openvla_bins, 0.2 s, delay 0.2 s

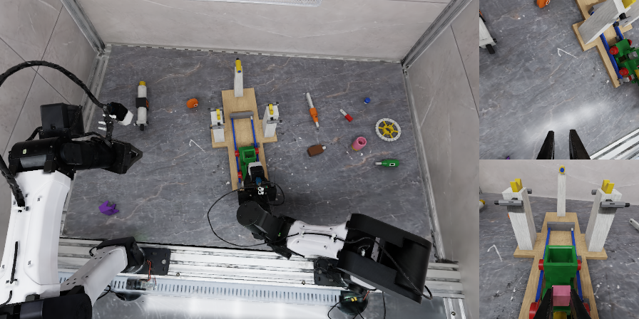R 35 33 774, -14 -80 58, 99 -13 5, 17. L -260 -14 672, 37 -5 93, 91 21 -35, 14. Camera 829, 1 -34 -94

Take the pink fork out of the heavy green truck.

128 128 129 127 128 128 8 128 128 128 128 128 128 38
